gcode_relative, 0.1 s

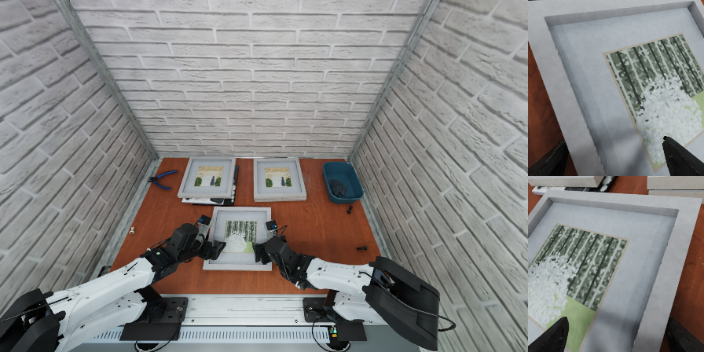R 219 -63 59, 64 46 -62, 39 -89 -25, 87. L 221 132 58, 52 -44 -73, -40 -88 25, 83. Camera -45 -57 802, 63 -1 -78, 0 -100 1

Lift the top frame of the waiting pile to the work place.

T1 G91 G1 X-0.9 Y-0.8 Z-3.9 A-0.4 B0.2 C0.0 S85.8
T2 G91 G1 X0.2 Y-0.4 Z-2.6 A-0.2 B-0.1 C-0.2 S82.1
